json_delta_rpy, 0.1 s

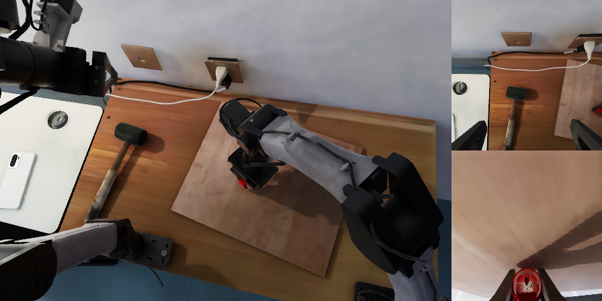R 208 64 26, -25 16 -95, -50 -86 -1, 26. L 279 354 324, 49 0 -87, 1 -100 0, 92. Camera 46 12 738, 31 16 -94, 21 -97 -10

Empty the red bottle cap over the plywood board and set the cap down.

{"right": {"position": {"x": 0.1, "y": -0.1, "z": -1.1}, "rotation": {"roll": -0.2, "pitch": 0.0, "yaw": 0.0}, "grip": 0.25}}
